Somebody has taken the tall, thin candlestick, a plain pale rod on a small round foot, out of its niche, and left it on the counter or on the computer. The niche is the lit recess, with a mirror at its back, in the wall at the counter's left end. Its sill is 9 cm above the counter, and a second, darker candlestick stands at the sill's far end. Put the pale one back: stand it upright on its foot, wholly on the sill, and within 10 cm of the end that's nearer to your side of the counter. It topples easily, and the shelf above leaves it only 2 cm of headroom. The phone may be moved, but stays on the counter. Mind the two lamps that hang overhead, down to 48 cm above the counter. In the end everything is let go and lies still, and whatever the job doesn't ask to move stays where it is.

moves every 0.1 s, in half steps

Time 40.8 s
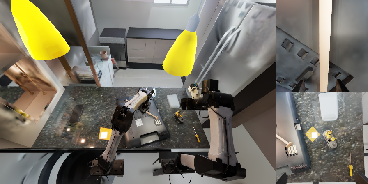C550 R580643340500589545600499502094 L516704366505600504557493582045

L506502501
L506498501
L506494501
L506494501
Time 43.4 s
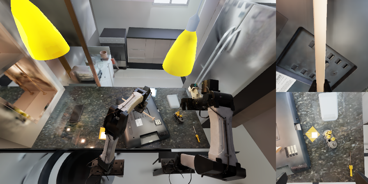C550 R580643340500589545600499502094 L505694362505599513558486580011

L348392557569502511491
L345416561566502519491
L347430565564504524491
L347432567563504528491
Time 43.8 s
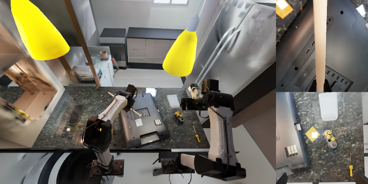C550 R580643340500589545600499502094 L479684364497593535558473576011

L342426569563502534491
L340418570564500539491
L338414572564496545491
L334414570563494549491
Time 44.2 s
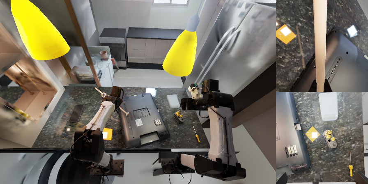C550 R580643340500589545600499502094 L454680367482584552561468572011

L330412569561490556491
L326408569558488560491
L324400569556484564491
L320394566556480568491
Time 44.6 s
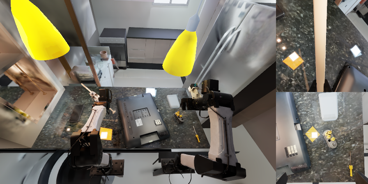C550 R580643340500589545600499502094 L428677371461570560563473573011

L317392564551476569491
L315398562545472571491
L313406558539470570491
L312408552535468570491
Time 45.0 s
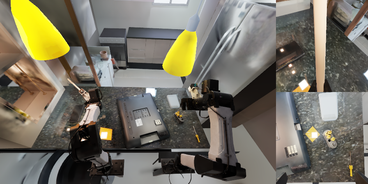C550 R580643340500589545600499502094 L402674375437552558560484578011

L310398547533466570491
L310384547535464570491
L309368545535464570491
L311364539535464568491
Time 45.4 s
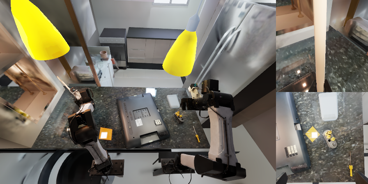C550 R580643340500589545600499502094 L374675380419535547550498587011

L312370531532464563491
L315382524528464559491
L321392518525470553491
L328400515521474546491
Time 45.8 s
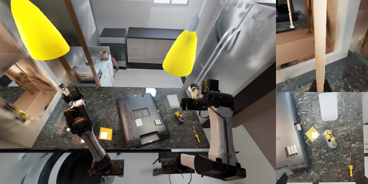C550 R580643340500589545600499502094 L345670384408518534536506593011

L352406511522484538491
L375410508521490530491
L415420506520496524491
L443430508518500520491
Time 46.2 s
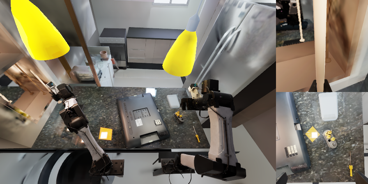C550 R580643340500589545600499502094 L326666384404511527528506596011

L471440511516504518491
L483444510516504518491
L489444509516504518491
L489438505518502520491
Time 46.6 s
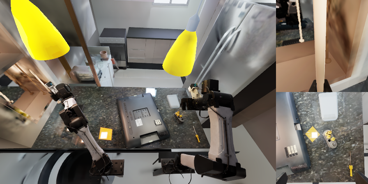C550 R580643340500589545600499502094 L325667385405512528529507595011

L487434505520502520491
L487432505520502522491
L490434503520502520491
L492440499518500518491
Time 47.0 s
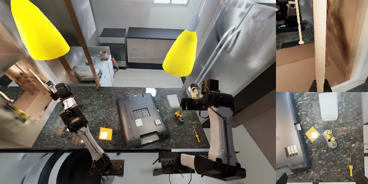C550 R580643340500589545600499502094 L324665386405509529530506595011

L494450499517500516491
L496460500515500514491
L498468500513500511491
L500480502509500507491
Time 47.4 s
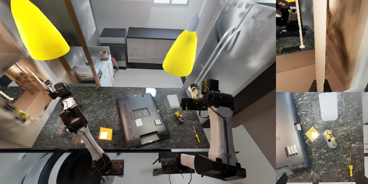C550 R580643340500589545600499502094 L323660386404502529529503596011

L502490502506500505491
hold
hold
L502506500
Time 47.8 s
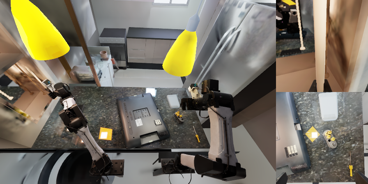C550 R580643340500589545600499502094 L323658386404500529529501596011

L502506500
L502506500
L502506500
L502508500
L502506500
L500506500
L500506500
L495506491
L487506485498496498491
L470502463498492498491
L452500441500488500491
L436500419500484500491
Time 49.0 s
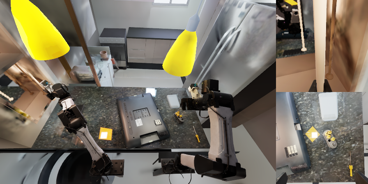C550 R580643340500589545600499502094 L319658382403500526526501597011

L431500409500482500491
L435500409500482500491
L442500416500484500491
L449500423500484500491
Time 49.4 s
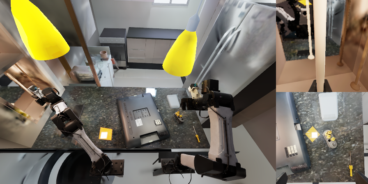C550 R580643340500589545600499502094 L308658367401500516516501599011

L453500425500486500491
L462500434500488500491
L469500445500490500491
L478502458500492500491
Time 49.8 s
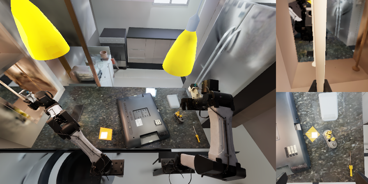C550 R580643340500589545600499502094 L301658356400500509509501600011

L485504470
L490510477
L492516481500496500491
L493516485
